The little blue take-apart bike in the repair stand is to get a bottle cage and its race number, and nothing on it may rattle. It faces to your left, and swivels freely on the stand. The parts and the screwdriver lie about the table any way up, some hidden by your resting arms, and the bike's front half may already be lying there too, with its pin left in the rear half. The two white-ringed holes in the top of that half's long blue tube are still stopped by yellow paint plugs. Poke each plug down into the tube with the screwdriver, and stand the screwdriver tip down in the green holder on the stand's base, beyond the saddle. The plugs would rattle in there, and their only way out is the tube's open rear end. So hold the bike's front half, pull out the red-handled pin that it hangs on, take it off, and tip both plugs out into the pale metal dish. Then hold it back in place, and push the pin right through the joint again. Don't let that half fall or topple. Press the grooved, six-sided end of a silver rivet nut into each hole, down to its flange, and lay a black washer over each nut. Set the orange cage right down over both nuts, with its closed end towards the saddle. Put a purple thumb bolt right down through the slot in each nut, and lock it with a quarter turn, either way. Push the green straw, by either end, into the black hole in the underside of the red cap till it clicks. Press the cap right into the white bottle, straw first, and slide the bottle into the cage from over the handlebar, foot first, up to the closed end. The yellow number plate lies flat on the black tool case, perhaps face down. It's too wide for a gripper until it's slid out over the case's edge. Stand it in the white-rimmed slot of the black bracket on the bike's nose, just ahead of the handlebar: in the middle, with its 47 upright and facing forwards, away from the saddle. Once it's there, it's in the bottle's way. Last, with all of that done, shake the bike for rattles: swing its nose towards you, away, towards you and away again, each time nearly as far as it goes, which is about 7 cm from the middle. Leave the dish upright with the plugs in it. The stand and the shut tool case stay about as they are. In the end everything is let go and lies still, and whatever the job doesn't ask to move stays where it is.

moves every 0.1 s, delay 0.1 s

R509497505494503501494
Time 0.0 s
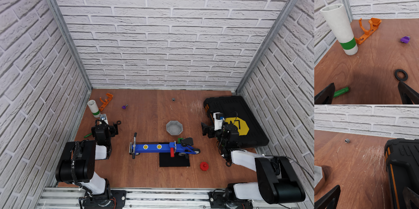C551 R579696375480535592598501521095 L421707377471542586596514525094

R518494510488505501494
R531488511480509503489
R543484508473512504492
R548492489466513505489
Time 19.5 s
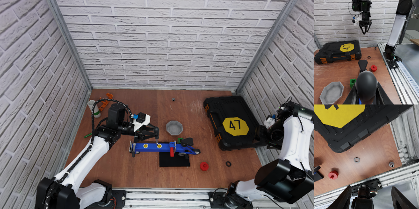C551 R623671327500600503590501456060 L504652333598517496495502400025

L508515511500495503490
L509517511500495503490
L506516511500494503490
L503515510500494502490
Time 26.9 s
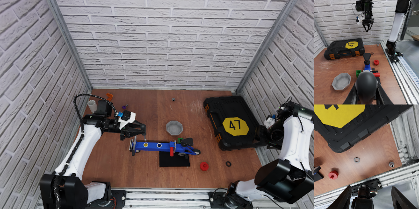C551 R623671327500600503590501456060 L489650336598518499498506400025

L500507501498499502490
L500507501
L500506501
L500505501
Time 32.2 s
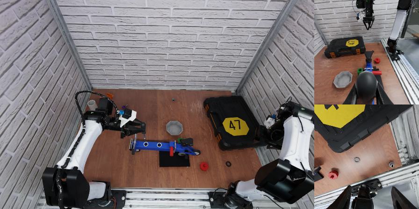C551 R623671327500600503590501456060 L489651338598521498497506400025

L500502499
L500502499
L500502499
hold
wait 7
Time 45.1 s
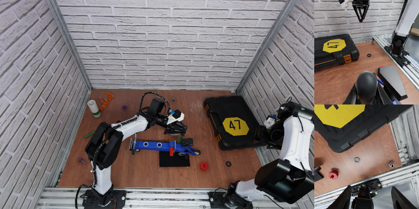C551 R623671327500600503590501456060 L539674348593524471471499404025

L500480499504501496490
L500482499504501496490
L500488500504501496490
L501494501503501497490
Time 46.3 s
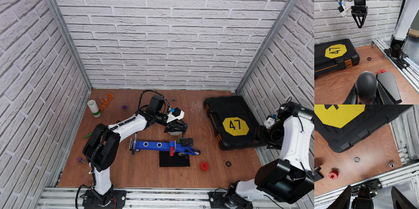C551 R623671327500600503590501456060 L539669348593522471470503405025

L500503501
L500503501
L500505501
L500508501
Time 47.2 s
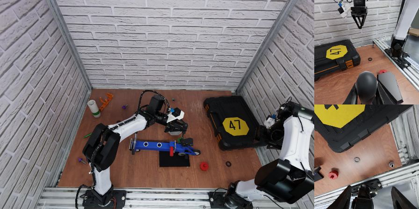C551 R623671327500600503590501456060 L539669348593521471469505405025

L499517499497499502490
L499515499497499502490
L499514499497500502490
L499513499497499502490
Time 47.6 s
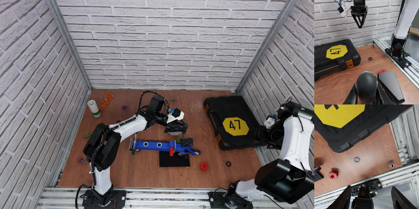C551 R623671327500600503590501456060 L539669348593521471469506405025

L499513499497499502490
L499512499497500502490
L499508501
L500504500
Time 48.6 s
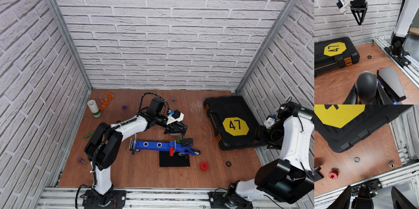C551 R623671327500600503590501456060 L539673348593522471469503405025

L500517499
L501520500
L501521501
L501521501
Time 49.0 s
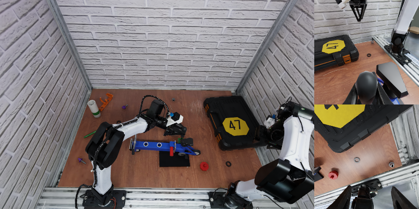C551 R623671327500600503590501456060 L539678348593522471469502405025

L500520501
L500513501500500499518
L500507500500500499518
L501501500501500499515
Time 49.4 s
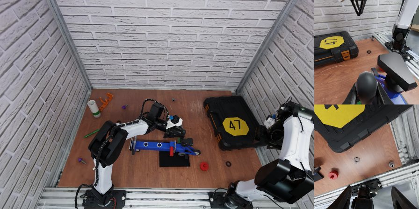C551 R623671327500600503590501456060 L539684348593522471470502405041

hold
hold
hold
L489499503
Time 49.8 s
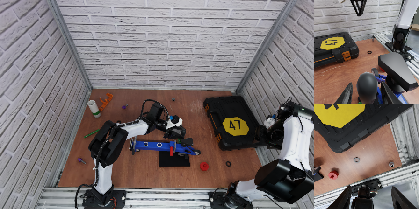C551 R623671327500600503590501456060 L539683348593522471470504405042

L481498506
L475496507
L480495504
L483491500
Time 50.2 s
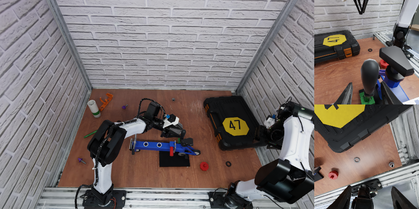C551 R623671327500600503590501456060 L533685351593523472472501404042

L486488499
L487485499502502498500
L487483502503501498500
L489481501503501498500
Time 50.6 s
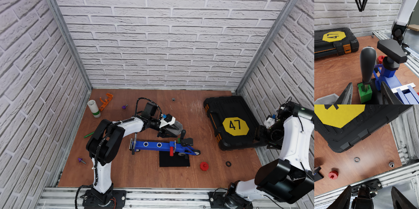C551 R623671327500600503590501456060 L530686351593523471471499404042

L490479501504501497500
L490478502504501497500
L490478502504501497500
L493479501504501497500
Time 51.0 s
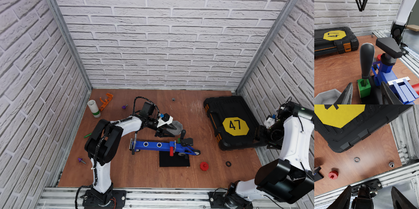C551 R623671327500600503590501456060 L527686351593523471471498404042

L496480500504502497500
L498481500504502497500
L499481500505501497500
L499483500504501498500
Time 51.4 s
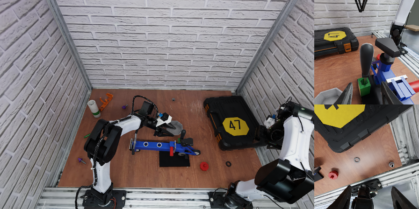C551 R623671327500600503590501456060 L526685352593523471470499404042

L499483500504501498500
L499485500503501498500
L499489500502500498500
L499495500
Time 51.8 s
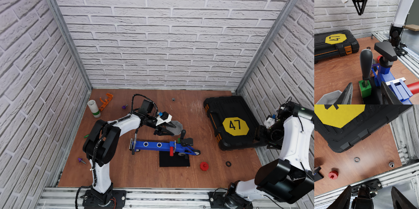C551 R623671327500600503590501456060 L526682352593522471470502405042

hold
L500502500
L500502500
L500503500
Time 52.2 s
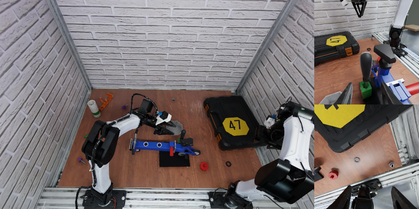C551 R623671327500600503590501456060 L526680352593522471470503405042

L500503500
L499503500
L499503499
L499504499
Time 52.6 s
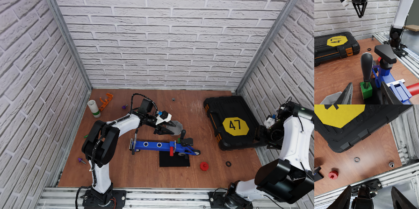C551 R623671327500600503590501456060 L526680352593521471470503405042

L500503499
hold
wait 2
R486498501503499499500 L489503502501497504500
R473496503505497498500 L477505504501493507500
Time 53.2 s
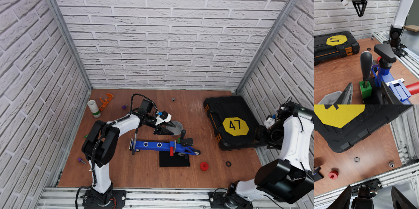C551 R623671327500600503590501456060 L526681352593521471470502405042

R453493503508496496493 L461510492503488516510
R440491504511495495493 L452513479505486523510
R435492504513497495492 L450519466506488527508
R436494504513499496495 L451525462505490529500
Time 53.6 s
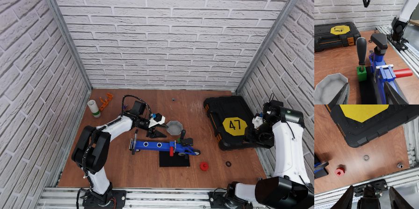C551 R603669327503599512595501469051 L512682347592536484482502402052

R438496504514501496492 L448541469502491530500
R439497504515502496495 L446551477501491531500
R440497502516503497493 L460541488501494523500
R441495501518504498495 L476527493501497516500
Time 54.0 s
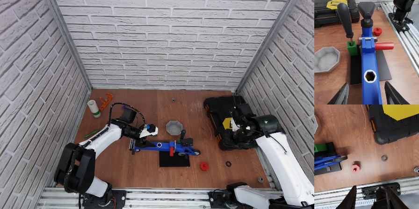C551 R582668326504597523598500480043 L500690340583555493491501400053

R441496500520505499493 L489512497501500509500
R441497499522504499500 L494507499502500506500
R440501500523504499494 L495505499501500504500
R440505501524504499500 L496504499501500504500
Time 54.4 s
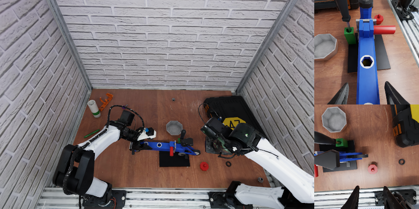C551 R560667322503592538600500491035 L496694339579562494492501400053

R440510502526505500500 L497503498500500503500
R439514503527504501500 L498502498
R441522503526504502500 L499501498
R442527504526504504500
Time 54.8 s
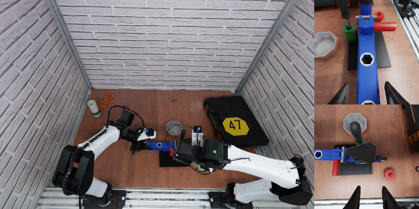C551 R540673319505583556600497496032 L495695339577563495492501400053

R444533503525504505500
R444535502524503506500
R461522504519503507500
R478507505514503507500
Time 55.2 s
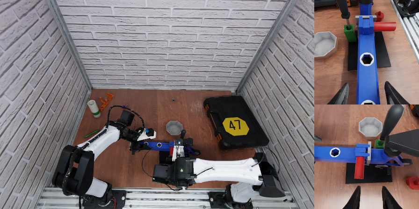C551 R521688317506570571600496496032 L495695339577563495492501400053

R492494507510503507500
R496492505508502504500
R498494504506501502500
R499495503505500501500
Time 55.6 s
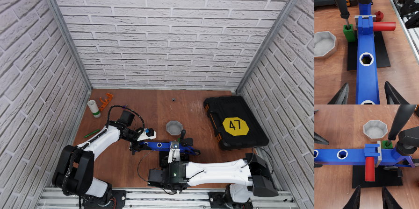C551 R520688318504567574600501493032 L495695338577564495492501400053

R499496502504500501500
R499498501
hold
hold
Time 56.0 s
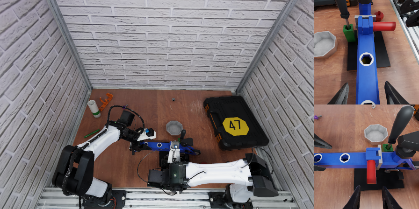C551 R519686319503564577600503493032 L495695338577564495492501400053

hold
R501501499
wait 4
R502506506499499498500 L506506499
R503510511 L512509499
R502512515498499498500 L515512500
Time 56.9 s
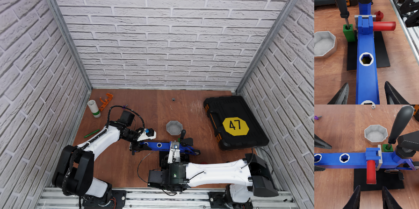C551 R519687319504563577600502494032 L495695338577564494492501400053

R500510516 L517512502
R498506514 L517514503
R497506510 L514511507
R497504507 L512504509502498497500
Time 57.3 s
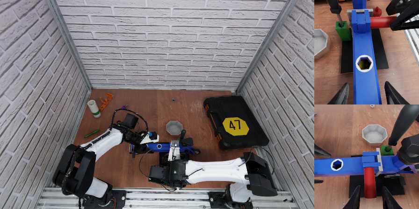C551 R521691324505563577600500494032 L499700336575566493491499400053

R497504507 L512503509502499496500
R498504507 L514502508501499496500
R498505508 L515502507501500496500
R498505507 L515502507501500496500
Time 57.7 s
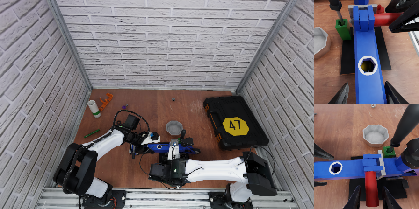C551 R521693325505563577600500494032 L500701336575566494493500400053

R498503505 L512502507501500496500
R498502504 L510501506501500496500
R498501503 L509501505500500497500
R499501502 L508501504
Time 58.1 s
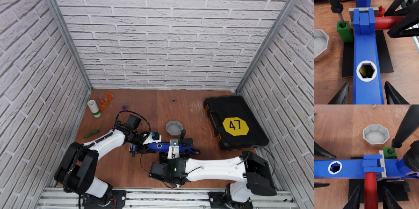C551 R520693326504563577600500494032 L501701337575566495493501400053

R499501502 L508501503
R499501502 L508501504500500497500
L507501503
L506501501
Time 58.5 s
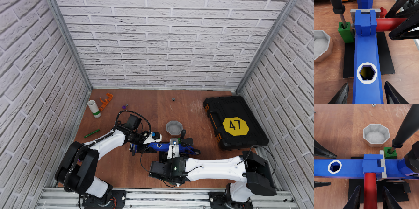C551 R520694327504564577600500494032 L502701338576565496494501400053

L504502499
L503502498
L502503497
R500498500 L501503497
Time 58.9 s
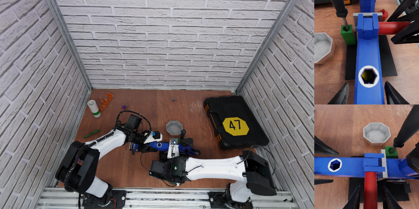C551 R520694327504565576600500495032 L503701339577564497494502400053

L501503497
L500503497
L500503497
L500503497
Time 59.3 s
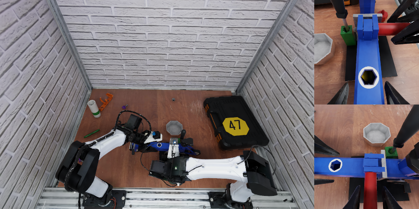C551 R520694327504565576600500495032 L503701339577563496494502400053

L500503497
L500503497
R500499500500500500468 L500503497498501501460
R500499500500500500468 L500503497499501501460
R501499501500500499484 L499504497499501501464
